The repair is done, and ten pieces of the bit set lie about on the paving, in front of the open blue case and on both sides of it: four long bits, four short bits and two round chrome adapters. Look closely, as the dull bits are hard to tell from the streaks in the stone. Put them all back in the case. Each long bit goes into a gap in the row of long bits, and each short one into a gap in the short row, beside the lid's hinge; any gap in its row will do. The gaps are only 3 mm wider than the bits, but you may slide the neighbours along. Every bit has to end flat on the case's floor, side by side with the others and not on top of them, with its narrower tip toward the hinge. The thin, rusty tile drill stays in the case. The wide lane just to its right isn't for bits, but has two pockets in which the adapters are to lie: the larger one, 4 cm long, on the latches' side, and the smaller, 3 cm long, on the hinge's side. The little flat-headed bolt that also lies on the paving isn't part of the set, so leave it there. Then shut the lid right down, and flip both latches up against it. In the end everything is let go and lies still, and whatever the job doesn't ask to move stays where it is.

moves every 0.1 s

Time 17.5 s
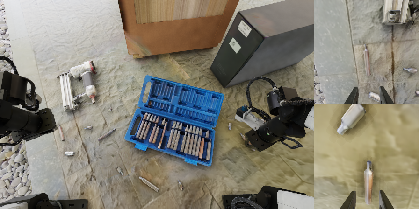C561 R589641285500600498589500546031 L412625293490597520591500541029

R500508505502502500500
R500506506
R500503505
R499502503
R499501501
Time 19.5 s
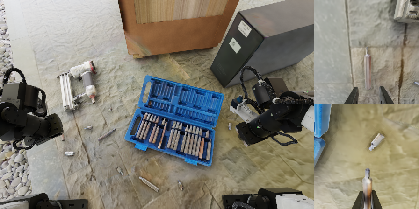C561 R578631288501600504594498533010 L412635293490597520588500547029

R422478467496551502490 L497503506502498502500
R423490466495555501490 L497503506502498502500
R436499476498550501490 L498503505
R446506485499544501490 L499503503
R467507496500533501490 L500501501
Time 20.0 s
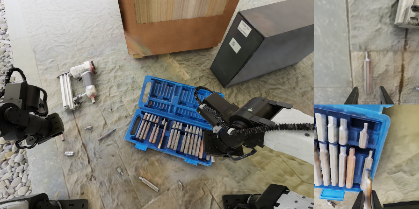C561 R548631275502600497599497485010 L411636295488597521588500548029

R482503506502522502490 L500500501
R490498510503513503490
R493495509503507503490
R494495507503503503490
R495494506502502502490
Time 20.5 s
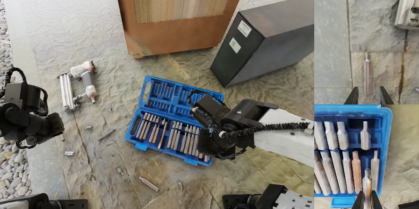C561 R545632275502600498596498471010 L411636295487597522587501549029

R495494505502501502490
R496494504
R496494504
R497495504
R498496502
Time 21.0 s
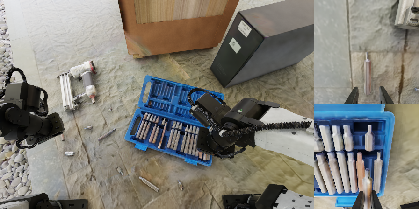C561 R544631277500600499595499470010 L411636295487597522587501549029

R499498500
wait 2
R502501500 L499504499499500499500
R503502501 L497508499
R504505502 L496512500
R505507502 L497514502499500499500
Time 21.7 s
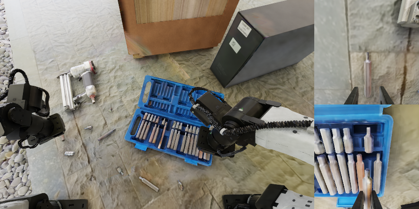C561 R545631277500600499595500468010 L411639295488597520587501549029

R504509502 L497514502
R503511500 L496512503
R503511499499497499490 L496509504503500500500
R503512497498497499490 L496506504503500500500
R504511497498497499490 L497504504
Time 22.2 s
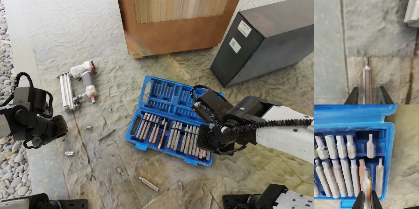C561 R544631279498600501595502467010 L411642295488597520587501549029

R504511496498497498490 L497502503
R504511495498497498490 L497502501
R505511494498497498490 L497501500
R505511494497497498490 L497501500
R504509495498497498490 L498501499
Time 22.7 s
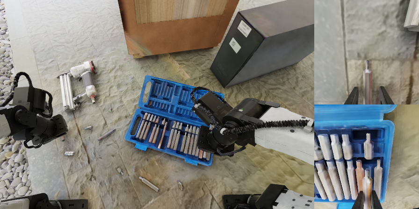C561 R545633278499600500595501469010 L410642296487597521587501549029

R501505498
hold
hold
hold
hold
hold
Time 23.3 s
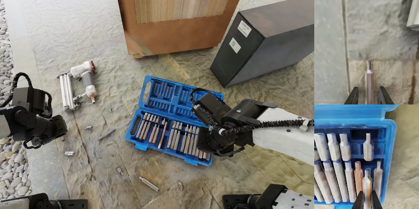C561 R545634278499600500595501470010 L410643296487597520587501549029

R501499500500500499514 L500500500501500499471
R501499500500500499505 L500500500501500499471
L500499501501500500489
L500499501500500500490
L500498500500500500490
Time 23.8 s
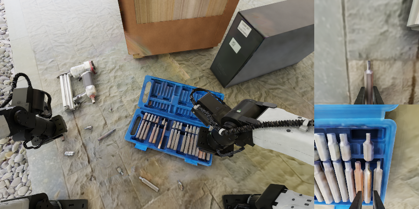C561 R545634278499600500595501470015 L410643296488597521587501549011

R501498500 L500496500500500500490
R501492500 L504488500
R501487500 L508479500500502500490
R505479504500509500500 L532467498500509500490
R509472508500518500500 L554458497501515500490
R518473514500533500500 L576458495500521500490
R525476517500544500500 L581463489499520500490
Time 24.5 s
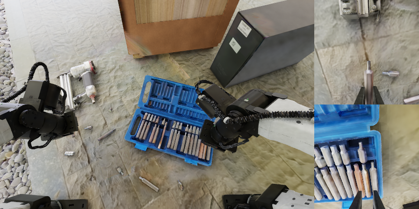C561 R548629282500600499589500454015 L429632297495596527596497528011

R531482519500552500538 L581472485497518501490
R532485521500556500538 L579477484497516503490
R532489524501558500520 L578482486498515504490
R533493526500558500500 L578488488498514504490
R534501527499558499500 L578493489499513504490
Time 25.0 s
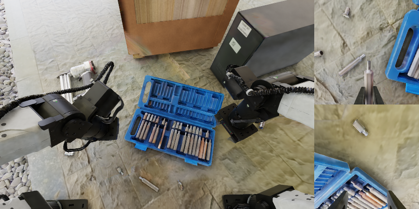C561 R562626292499600500539501408052 L466626292505597525600496494011

R535507528499558499500 L579494490500513504490
R532515528500554500500 L580497491501514504490
R530522531502550500500 L580501490501514504490
R521523528504537500500 L564508494501510504490
R513522524504526500500 L549513498501507504490
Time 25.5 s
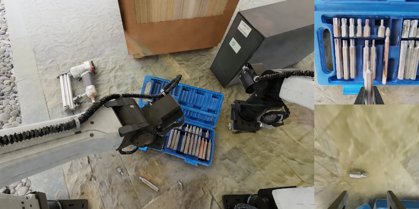C561 R574634300500600496480496402052 L499628287510597523596497471011

R505514517505515500500 L525512502501502504490
R502509510503509500500 L512507505502499503490
R501506505502506500500 L506501505503499502490
R501505502501505500500 L506497505503498501490
R501504500500504500500 L506497505503498501490
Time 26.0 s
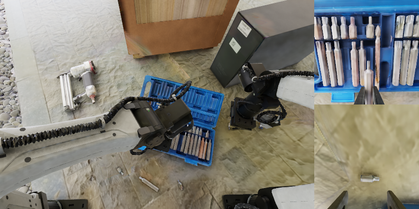C561 R575636304499600500473500404052 L502631287508597521595499469011

R501504499500504500500 L506497505503498501490
R501504498499503500500 L505498505503498501490
R501504498 L505498505503498501490
R501502499 L503498504503498501490
L502499502
